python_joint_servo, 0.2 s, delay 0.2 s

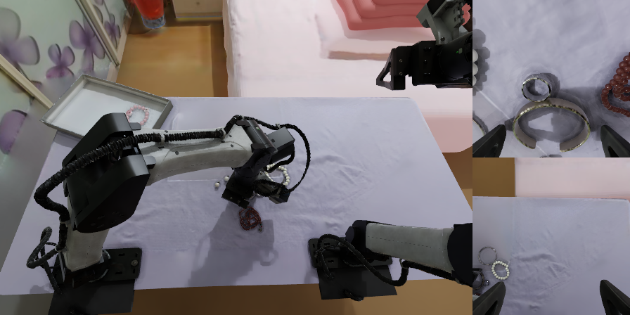R joints -12 77 99 -83 -5 -11, 281 -356 309, 50 -2 -87, 0 -100 2, 94. L joints -64 124 93 -59 0 55, 179 -54 15, 0 1 -100, -88 48 1, 92. Camera -32 -6 617, 45 -5 -89, -5 -100 3
right.servo_j([-0.216, 1.345, 1.730, -1.444, -0.092, -0.194])
right.gripper.move(0.094)
left.servo_j([-1.117, 2.165, 1.615, -1.031, -0.001, 0.958])
left.gripper.move(0.092)

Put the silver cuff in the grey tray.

left.servo_j([-1.117, 2.170, 1.615, -1.030, -0.001, 0.957])
left.gripper.move(0.089)
